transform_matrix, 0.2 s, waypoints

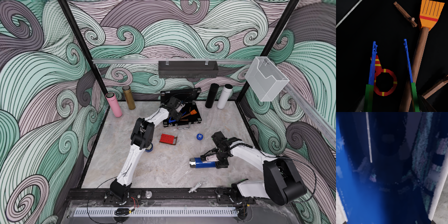R 180 -243 33, 1 -1 -100, 100 4 1, 65. L 547 -18 50, 49 -38 -79, -70 -71 -9, 59. Camera -131 56 876, 65 0 -76, 0 -100 -1
right matrix: -0.036 0.999 0.012 0.180 0.999 0.036 -0.005 -0.243 -0.005 0.012 -1.000 0.033; gripper: 0.065
left matrix: 0.527 -0.698 0.485 0.547 -0.594 -0.711 -0.378 -0.018 0.608 -0.089 -0.789 0.050; gripper: 0.059

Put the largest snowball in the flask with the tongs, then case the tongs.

right matrix: -0.029 1.000 0.002 0.178 0.999 0.029 0.014 -0.240 0.014 0.003 -1.000 0.033; gripper: 0.050
left matrix: 0.480 -0.688 0.545 0.567 -0.563 -0.717 -0.410 -0.028 0.673 -0.111 -0.732 0.056; gripper: 0.057
